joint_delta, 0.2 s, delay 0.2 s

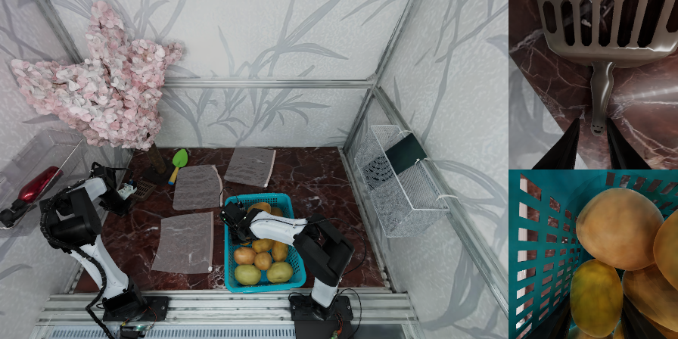R joints 51 100 60 -35 7 35, 240 -41 37, 26 12 -96, 26 -96 -5, 55. L joints 24 115 77 -42 -6 44, 359 482 17, 10 16 -98, -32 -93 -18, 35. Camera -121 -78 894, 63 -1 -78, 0 -100 1

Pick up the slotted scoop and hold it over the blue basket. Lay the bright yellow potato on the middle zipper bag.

R496502484508496497488 L490498480520494495481
